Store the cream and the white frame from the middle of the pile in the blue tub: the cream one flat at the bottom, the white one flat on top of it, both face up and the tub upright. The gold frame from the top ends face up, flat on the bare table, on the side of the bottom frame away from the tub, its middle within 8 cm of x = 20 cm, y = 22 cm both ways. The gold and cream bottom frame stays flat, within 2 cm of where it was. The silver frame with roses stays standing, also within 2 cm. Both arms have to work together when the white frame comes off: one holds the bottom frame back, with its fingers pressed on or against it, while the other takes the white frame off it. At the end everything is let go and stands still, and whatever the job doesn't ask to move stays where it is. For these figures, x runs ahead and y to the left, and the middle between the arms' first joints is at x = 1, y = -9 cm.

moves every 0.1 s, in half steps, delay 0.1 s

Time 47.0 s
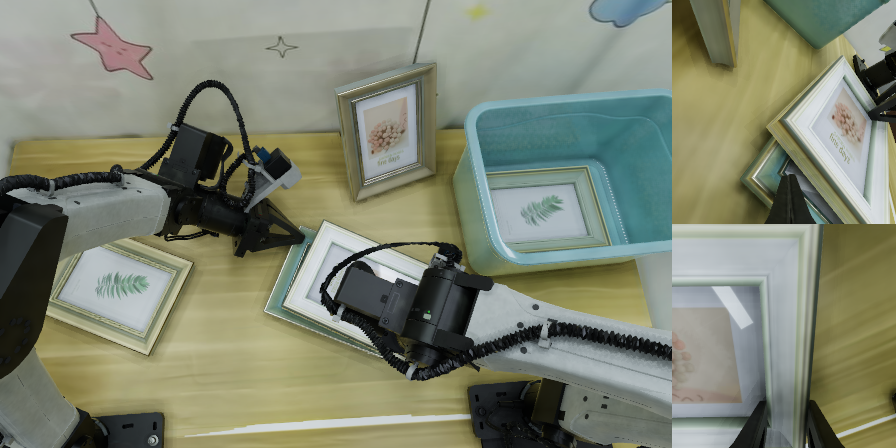C571 R533669261508600506591496459027 L495671297588545486519438424000

R491478504504502509490 L479546489494494520500
R489478505504502509490 L479546491496494519500
R489478507504502509490 L479546489496494519500
R489478507504502509490 L479546489494494520500
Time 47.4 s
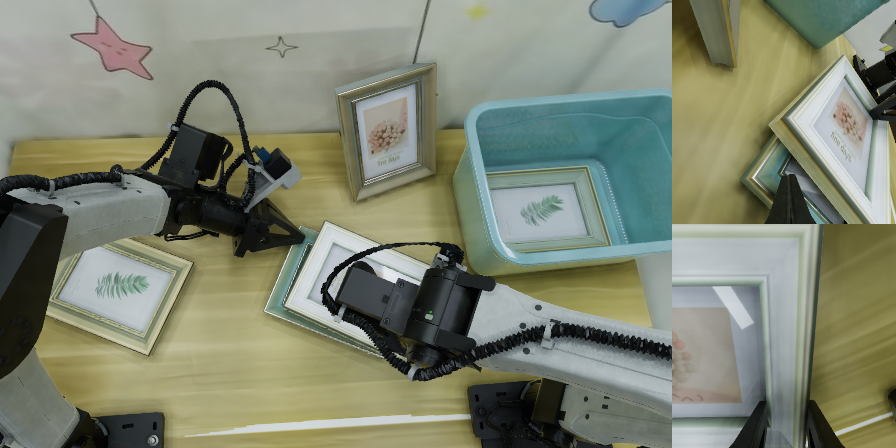C571 R533669261508600506591495459027 L495671297588545486519438424000

R489480507506500509490 L479546489494494520500
R489480505506500509490 L479546489494494520500
R489480505506500509490 L479546489494494520500
R489480507506502509490 L479546489494494520500
R489480507506502509490 L479546489494494520500
R489480507506502509490 L479546489494494520500
R489480507506502509490 L479546489494494520500
R489480507506502509490 L479546489494494520500
R489482507506502509490 L479546489494494520500
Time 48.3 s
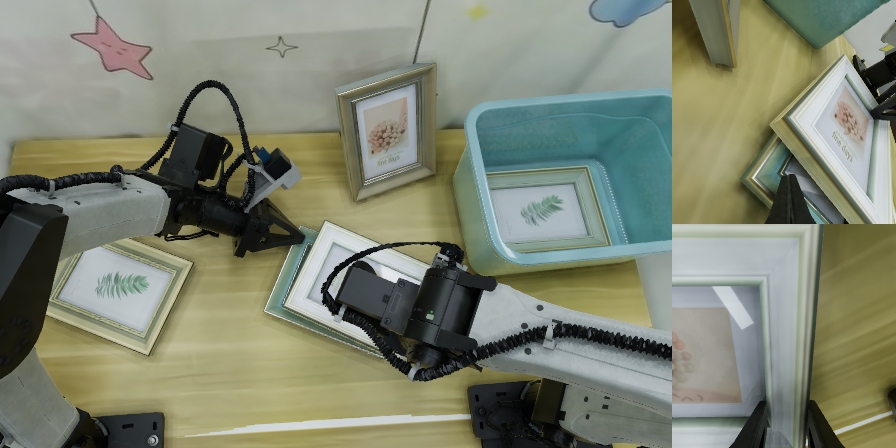C571 R533668261507600506591497459027 L495671297588545486519438424000

R493488506504502507490 L479546489494494520500
R497494503 L479546489494494520500
L479546489494494520500
L479546489494494520500
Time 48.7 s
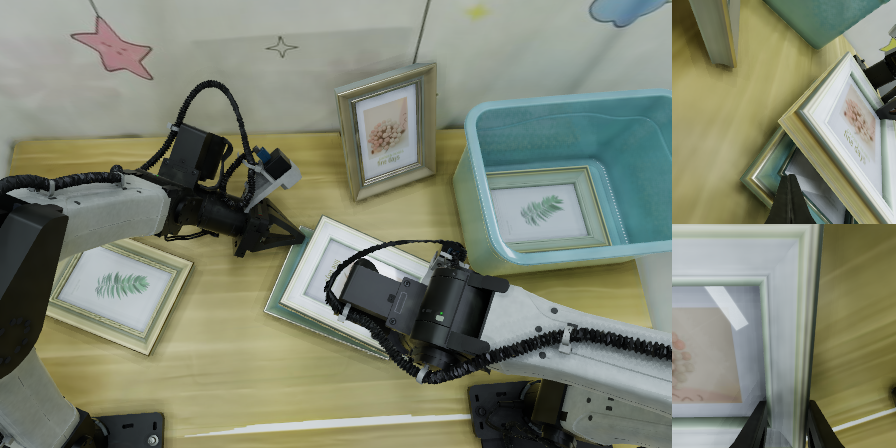C571 R532667261504600507591499458027 L495671297588545486519438424000

L479546489494494520500
R505480505506498492490 L479546489494494520500
R512462507513498485490 L479546489494494520500
R522422513520484481490 L479546489494494520500
R536394520523474476490 L479546489494494520500
R549378532517456486490 L479546489494494520500
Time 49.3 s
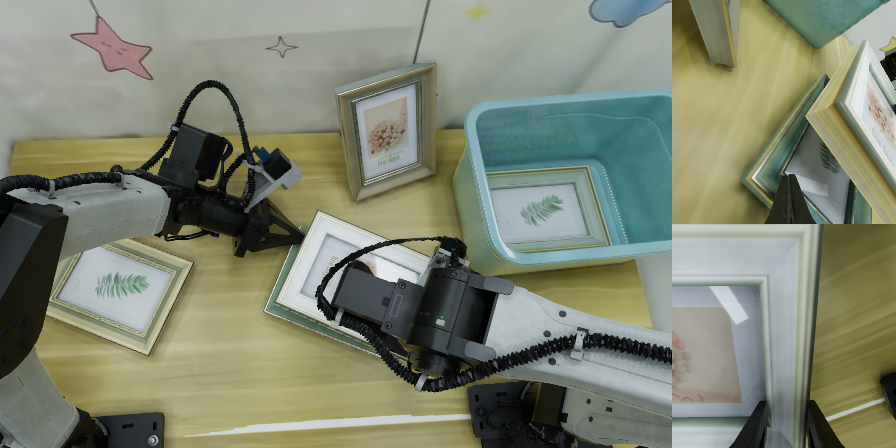C571 R531657262507599513592499462027 L495671297588545486519438424000

R558374538509440494490 L479546489494494520500
R575384548504428499490 L479546489494494520500
R586392558500422502490 L479546489494494520500
R599416563500424498490 L479546489494494520500
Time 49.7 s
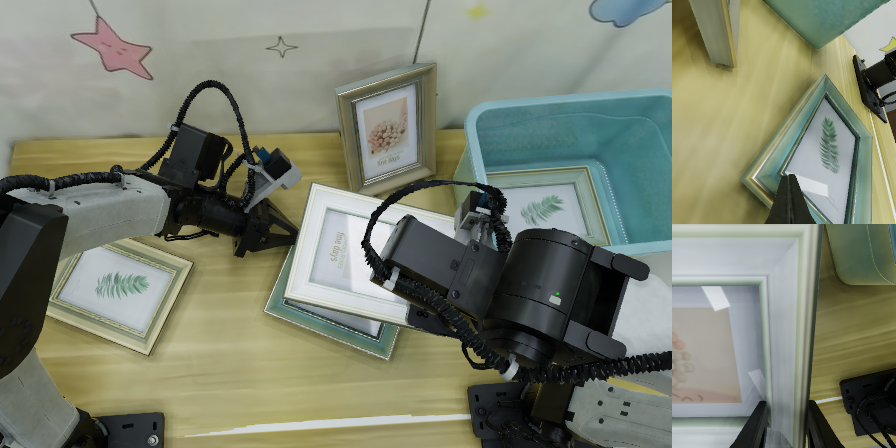C571 R540635271498598521599506484027 L495671297588545486519438424000

R606436565499428496490 L479546489494494520500
R614466565496438493490 L479546489494494520500
R615482567496444493490 L479546489494494520500
R613494568495452495490 L479546489494494520500
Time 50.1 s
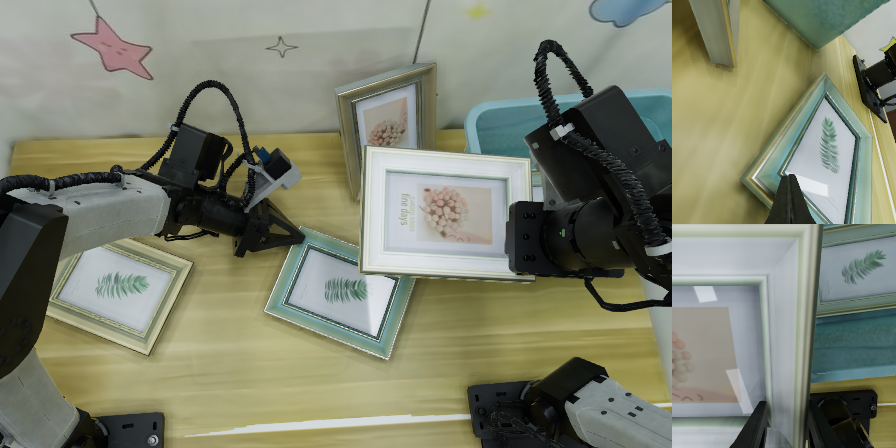C571 R563626283499598521600502498027 L495671297588545486519438424000

R610502573493456497490 L479546489494494520500
R609512579491462504490 L479546489494494520500
R612516584492466508490 L479546489494494520500
R612528582494470518490 L481528488494494520500
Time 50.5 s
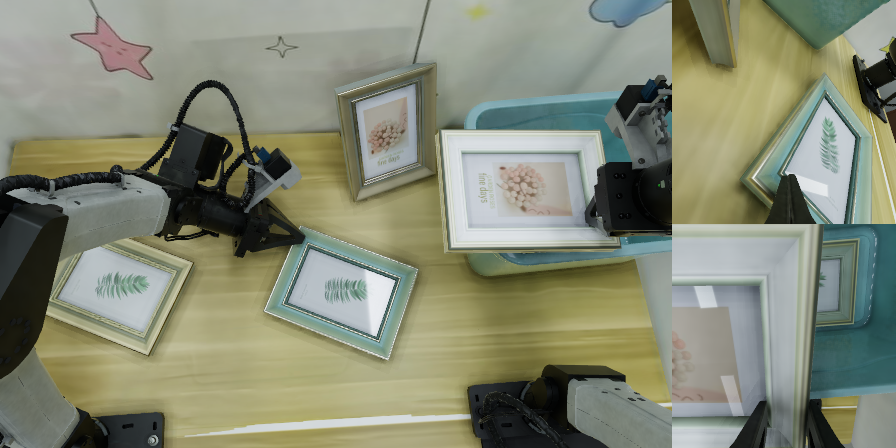C571 R586626292500599513600499502027 L495671297588545486519438424000

R612538582497476523490 L483510488494494520500
R595568570500480518490 L485490489496494519500
R576592562502482508490 L485468489496494519500
R546610549505482497490 L480450492496494519500
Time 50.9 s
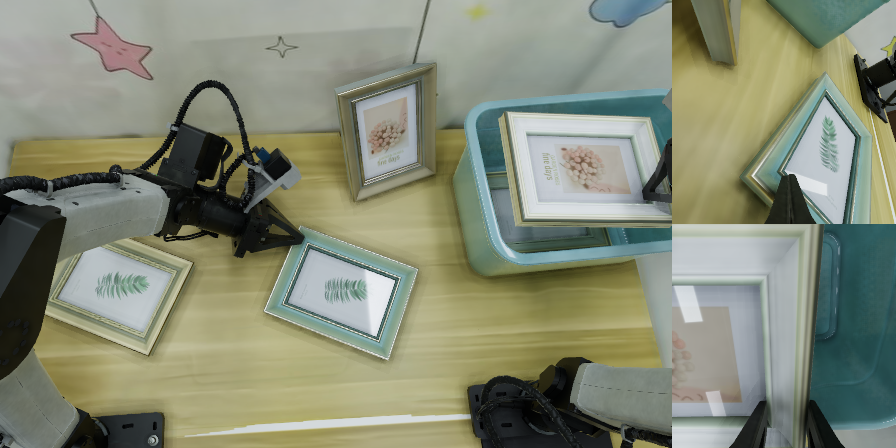C571 R606633300495600508600505503027 L494671296587548486522437425000

R527624537504484491490 L481432498499496513500
R520626530504488491490 L463420507504498507500
R516620531506492492490 L443422509505498505500
R513612536509492494490 L414426512505498505500
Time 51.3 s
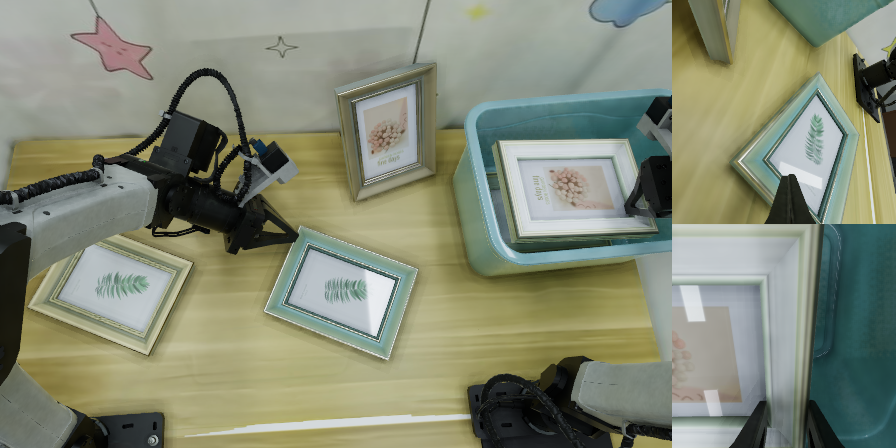C571 R608650300498600505600502506027 L491664297585551486526437427000

R508612533510492498490 L401426507
R505596532508492498490 L417434497504506501500
R505580528508492500490 L439440484504508499500
R504560526508492500490 L469454474502510500500
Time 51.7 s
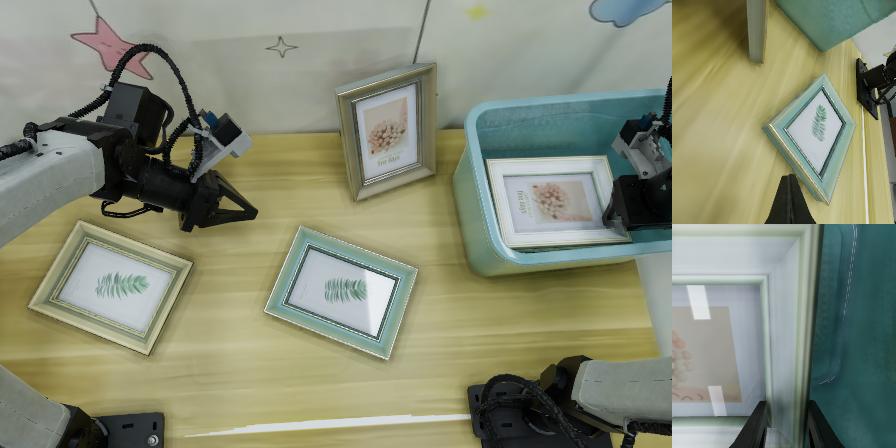C571 R608663301499600505600501507027 L477658302584553489530438427000

R501554522506492501490 L486462475501508498500
R498552517504492501490 L493466481503506497500
R496554511501492504490 L495466487
R494546508501492504490 L496466491
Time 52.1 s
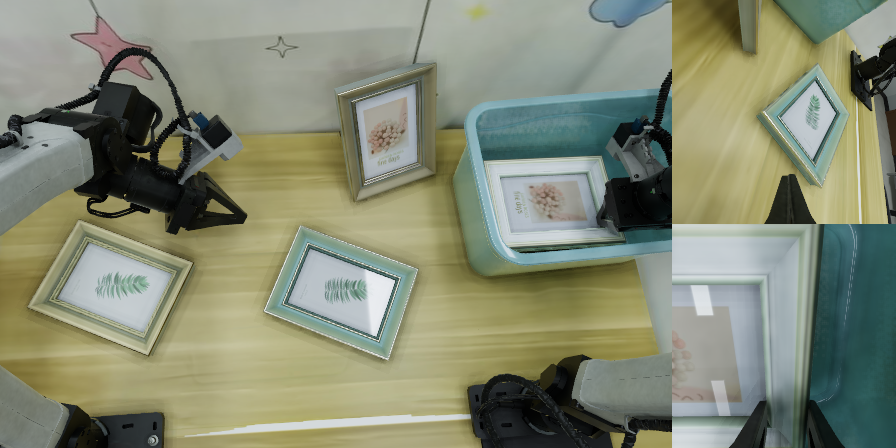C571 R609667303500600508600499507027 L475657299583553486528437427000

R494538508501494504490 L496466493
R493530506501494504490 L497466495
R493528506499494504490 L497466495
R493528504499494504490 L497468497
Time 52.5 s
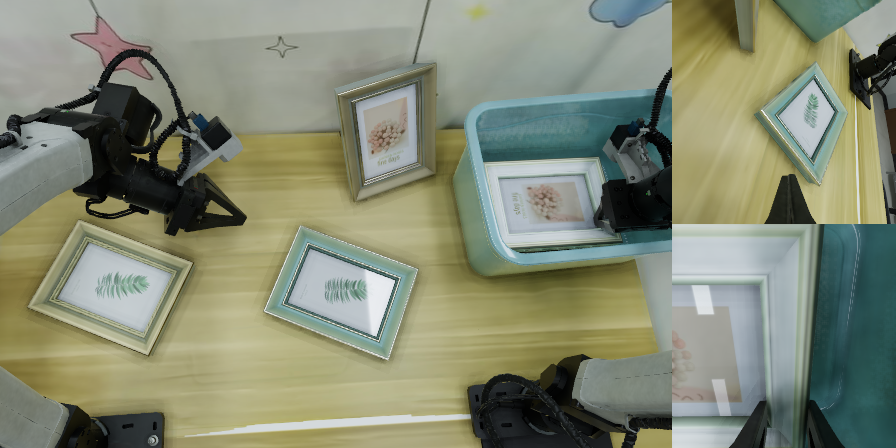C571 R610668303500600509600499507027 L475656299583553486527437427000

R493528504499494504490 L498472499
R493528504499494504490 L498472499
R493528504499494504490 L500472498
R493528504499494504490 L500474498
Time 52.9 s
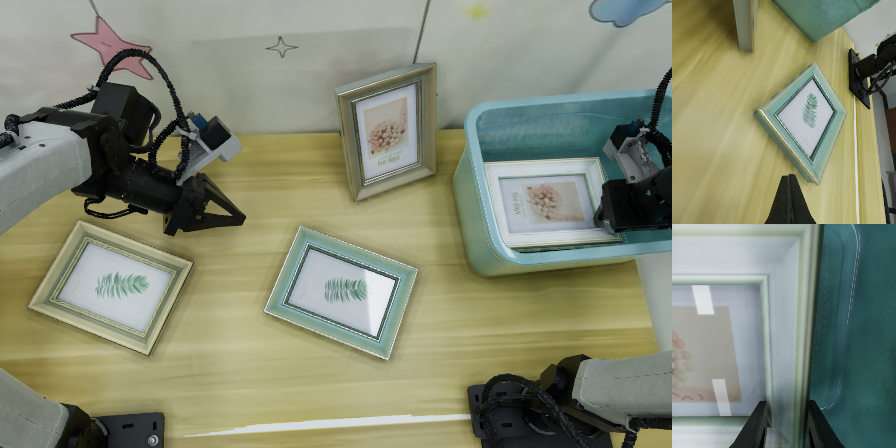C571 R610668303500600509600499507027 L475656299583553485527437427000

R492526502499494504490 L500474498
R492516502501494504490 L500474498
R493510504 L500474498
R492510502 L500474498
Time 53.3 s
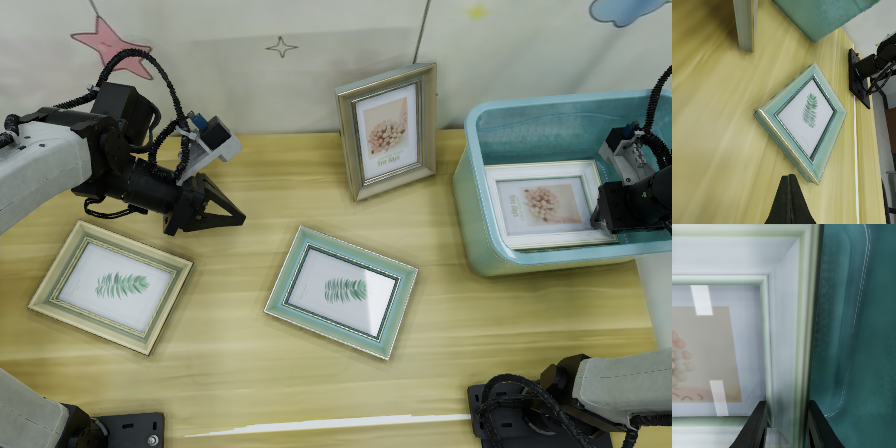C571 R609670303500600508600500508027 L475656299583553486527437427000

R492510502 L500476498
R494510501 L500484500
R492510502 L500492500
R492510502
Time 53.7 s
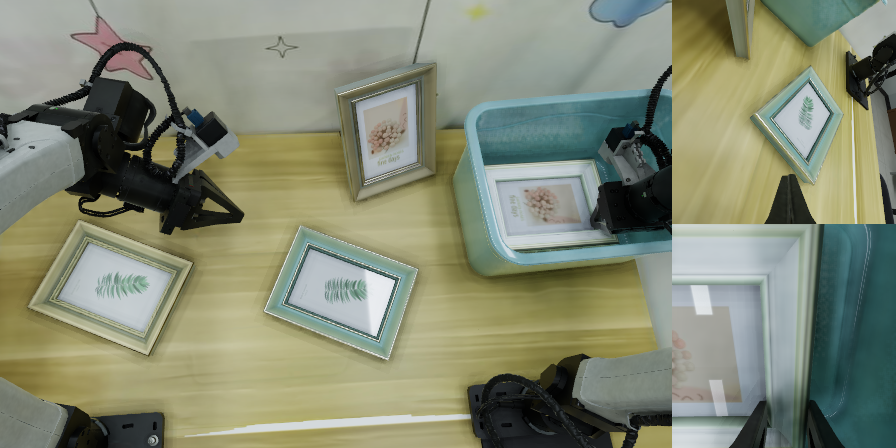C571 R609670304500600508600500509027 L475653299584553487527439425000

R494510501
R492510502
R492510502
R494510501
R494510501
R492510502
R492510502
R494510501
R494504501
R494498501
R494498501500498502518
R492498502500498502518
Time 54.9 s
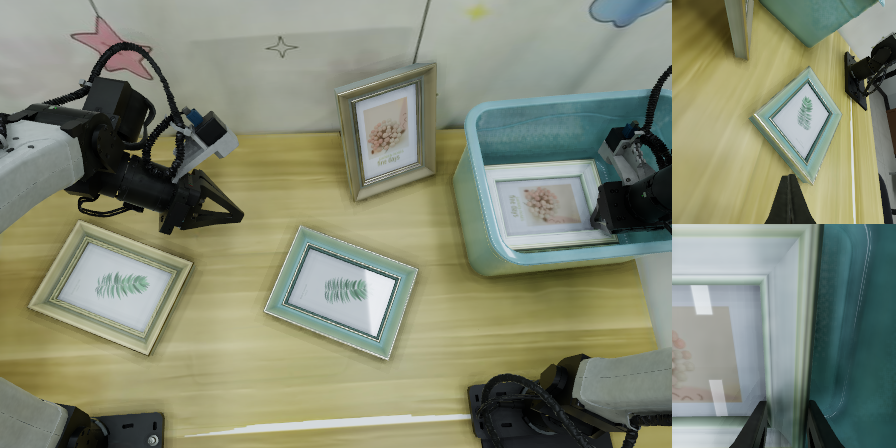C571 R609670304500600508600500509028 L475653299584552487526439425000

R494498501500498502516
R494498501
R495498503
R495498503
R495474503
R497452503
R495404503
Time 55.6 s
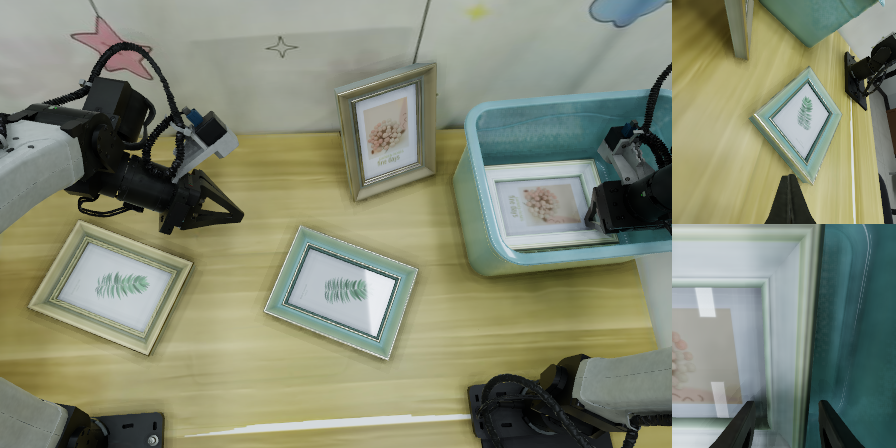C571 R609669304500600508600500509044 L475653299584552487526439425000

R494366499
R481334496511498504500
R466322487518498506500
R450332481525498509500
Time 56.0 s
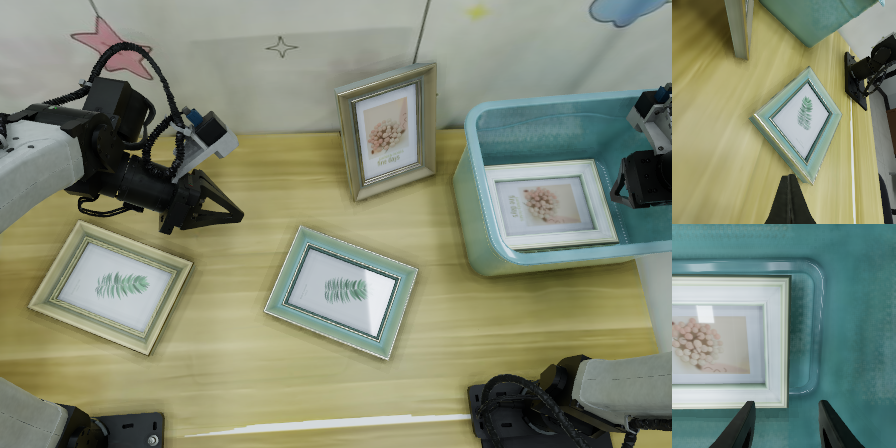C571 R610648309502599517599497510044 L475653299584552487526439425000

R441348483529498512500
R445388484526500512500
R454416486522502513500
R469450489511504512500
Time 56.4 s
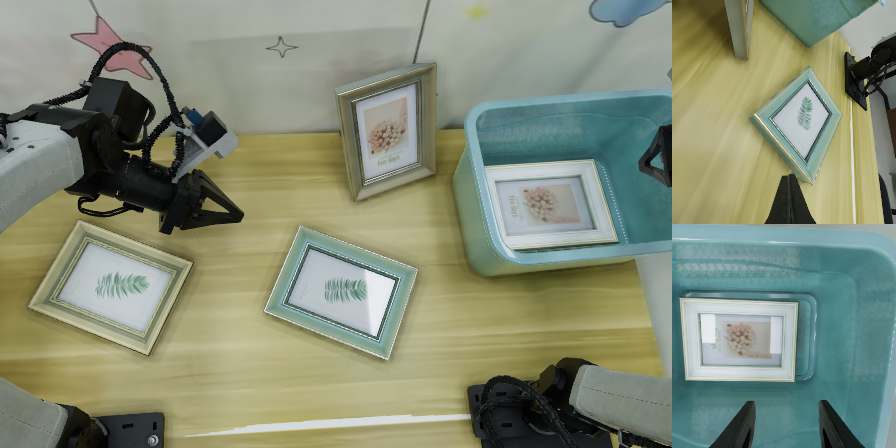C571 R605629309499595531599497512044 L475653299584552487526439425000

R477468491506504509500
R484476492506504507500
R486478495505504505500
R488478495505504505500
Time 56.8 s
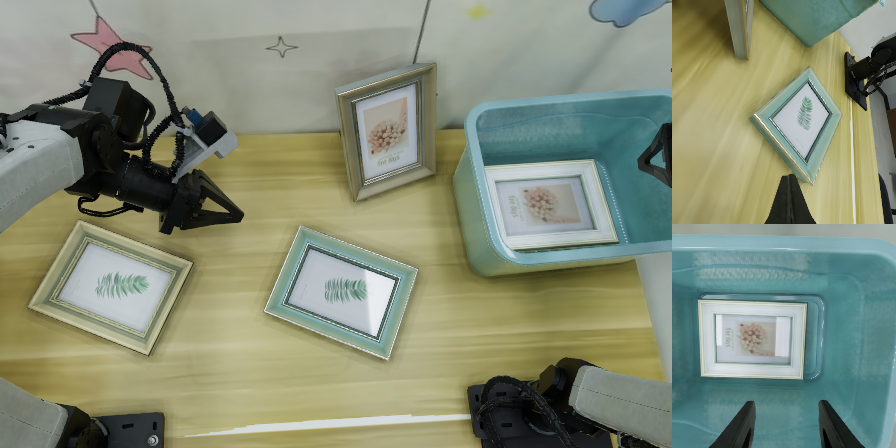C571 R603627308497595531599499512044 L475653299584552487526439425000

R490478494505504503500
R490478494505504503500
R490478494505504503500
R491478496507504503500
R491476496507504503500
R490478494505504503500
R490478494505504503500
R490478494505504503500
R490478494507504503500
R491478496507502503500
R490478494505502503500
R490478494505504503500
R490478494505504503500
R491478496507504503500
R491478496507502503500
R490478494507502503500
R490478494505502503500
R490478494505502503500
R490478494505502503500
R490478494507502503500
R491478496507502503500 L500500500500500500540
R493478496507502503500 L500500500500500500540
R493480496504504501500 L500500500500500500526
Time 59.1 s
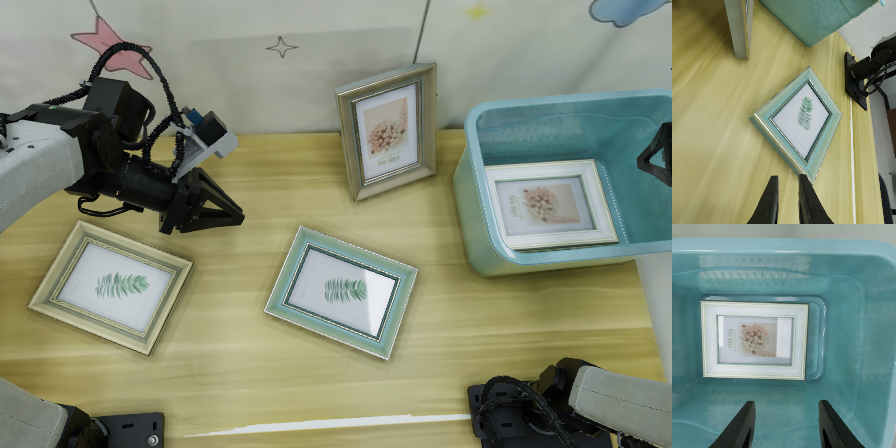C571 R602627308496595532599500512044 L475653299584552487526439425039

R493480496504504501500
R495480497504504501500
R495480497504504501500
R497482497504502501500
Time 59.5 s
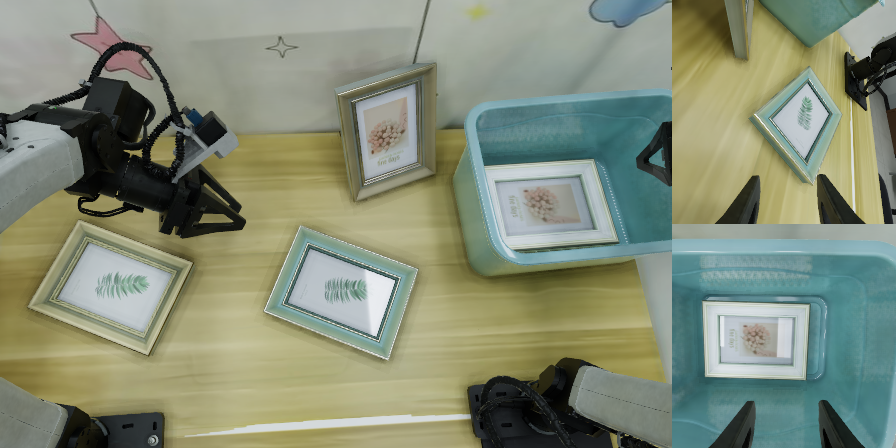C571 R602627308496595532599500512044 L475653299584552487526439425040

R497484497
R497484497
R497484497
R497484497
R497484497
R497484497
R497486497
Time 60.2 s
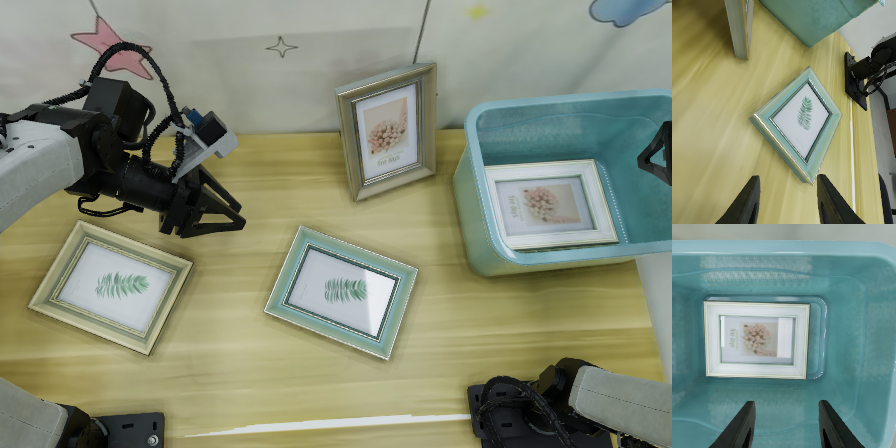C571 R602626308496595532599501512044 L475653299584552487526439425040

R497490497
R500494498
hold
hold
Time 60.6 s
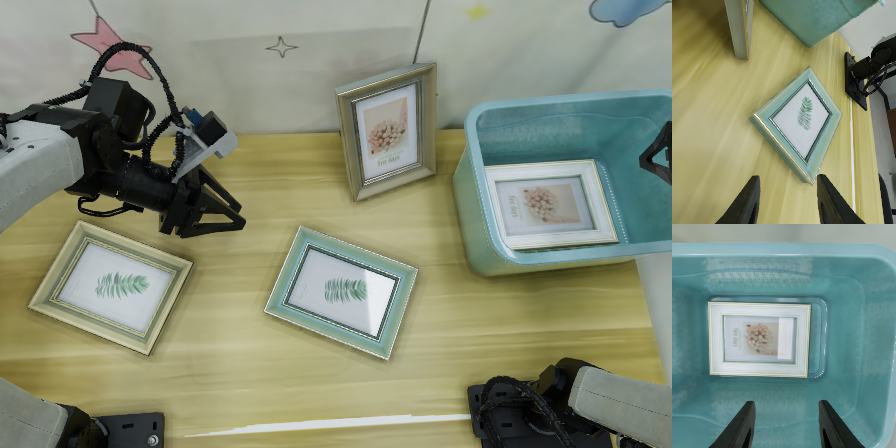C571 R601625307495594533599501511044 L475653299584552487526439425040

hold
hold
hold
hold
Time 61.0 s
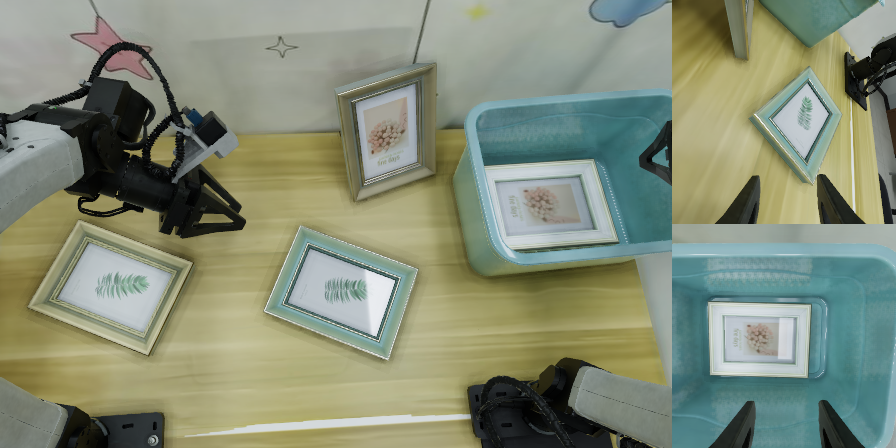C571 R601625307495594533599501511044 L475653299584552487526439425040

hold
hold
hold
hold
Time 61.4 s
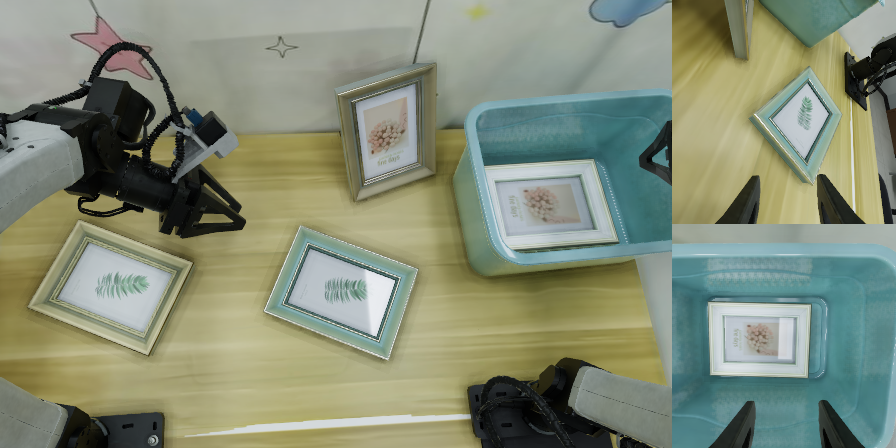C571 R601625307495594533599501511044 L475653299584552487526439425040

hold
hold
hold
hold
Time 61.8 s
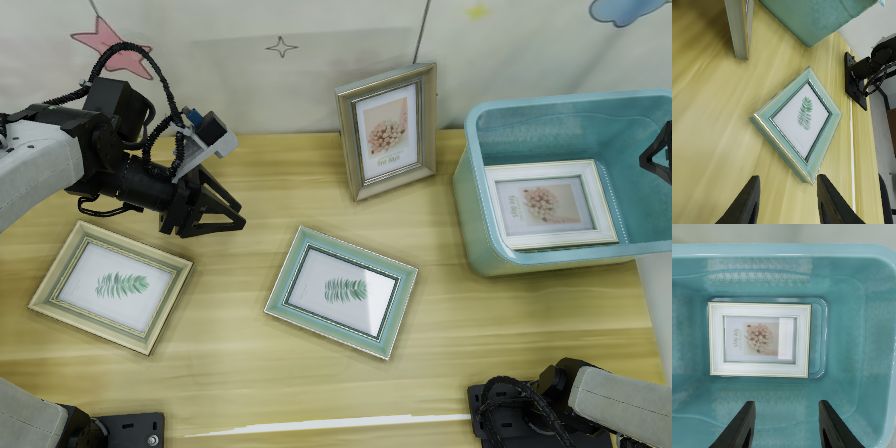C571 R601624307495594533599501511044 L475653299584552487526439425040

done
